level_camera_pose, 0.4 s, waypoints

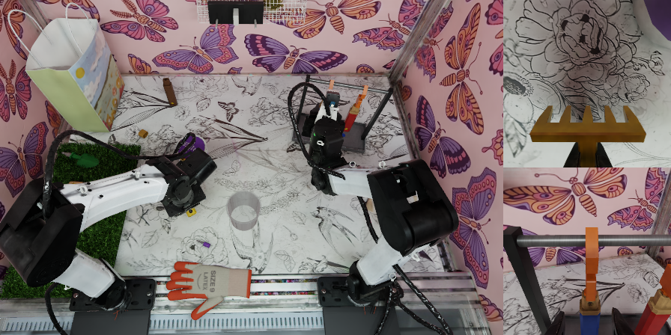R 213 670 550, 21 12 97, 98 -1 -21, 36. L -169 802 321, -9 97 21, 86 -3 52, 12. Camera 849, 1 88 48, 100 -2 0
R553667388521512597598499479036 L458700330491597521586497552012

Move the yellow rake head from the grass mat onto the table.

R553667388521512597598499479037 L457704330490597522586498552000
